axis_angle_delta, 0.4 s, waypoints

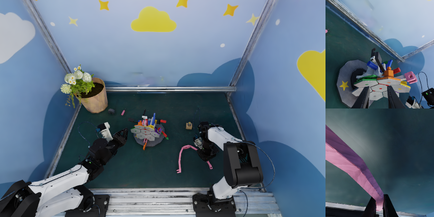R 205 -305 43, -17 -14 -98, 44 -90 5, 8. L 303 141 187, 91 -39 -18, -12 -63 77, 27. Camera -122 -54 889, 63 0 -77, 0 -100 0

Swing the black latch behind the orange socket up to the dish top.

right gripper: 0.0
left position: 2.3 1.2 -0.1; rotation: -0.88 -0.06 -0.48 16.3; gripper: 2.7
